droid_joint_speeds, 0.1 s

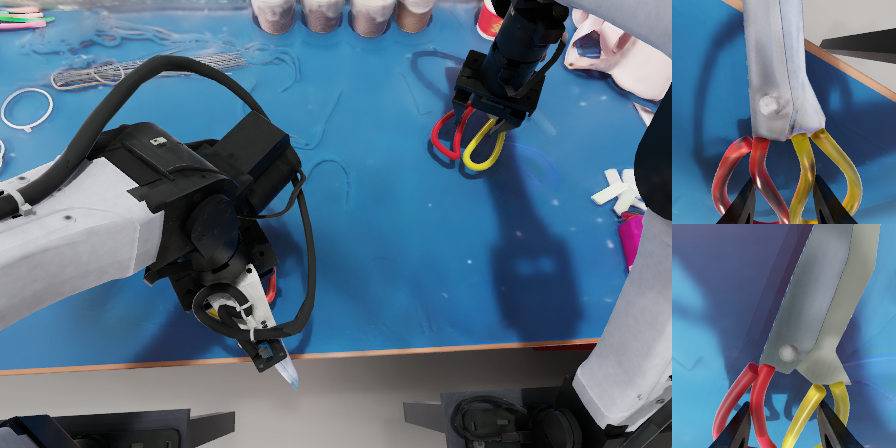R joints 3 125 99 -66 0 29, 409 -237 38, -3 1 -100, -44 -90 1, 46. L joints -41 89 55 -56 0 112, 191 95 50, 0 1 -100, -47 88 1, 39. Camera 58 0 543, 37 -5 -93, -6 -100 3

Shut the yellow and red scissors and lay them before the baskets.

[0.00, -0.04, -0.08, 0.08, -0.01, 0.00, 0.97, 0.00, 0.02, 0.00, 0.01, 0.01, 0.00, 1.00]
